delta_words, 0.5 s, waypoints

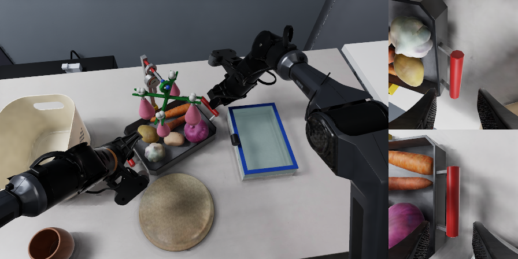R 71 559 444, -44 89 6, 77 35 54, 41. L -180 554 273, 0 85 52, -77 33 -55, 38. Camera 639, 0 85 53, 100 0 0

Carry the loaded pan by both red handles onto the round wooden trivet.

R left 2 up 6 away 8 tipaway 2 tipleft 1 open 1 L right 0 open 1
